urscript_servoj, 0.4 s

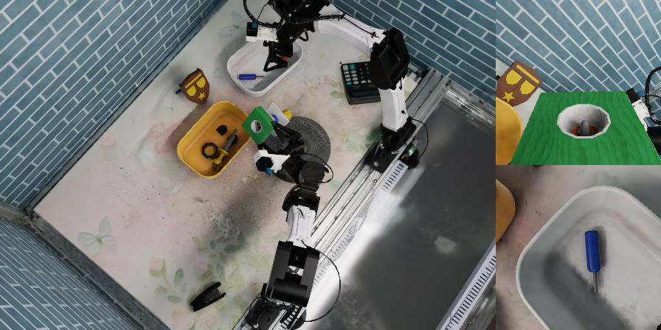R joints -2 115 102 -58 -26 -32, 459 -245 150, 30 43 -85, 60 -78 -18, 93. L joints -66 92 43 50 -53 -48, 288 -18 241, 97 -23 1, -16 -64 75, 72. Camera 72 344 1417, 17 -21 -96, -79 -62 0
servoj([-0.0305, 2.0033, 1.7834, -1.0207, -0.4508, -0.5605]) # right
rq_move(2) # right
servoj([-1.1461, 1.6126, 0.7532, 0.8724, -0.9229, -0.8463]) # left
rq_move(59) # left

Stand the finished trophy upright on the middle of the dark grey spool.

servoj([-0.0003, 1.8271, 1.5944, -0.7310, -0.6737, -0.1288]) # right
rq_move(0) # right
servoj([-1.0438, 1.5900, 0.6752, 1.0061, -0.9553, -1.1829]) # left
rq_move(171) # left
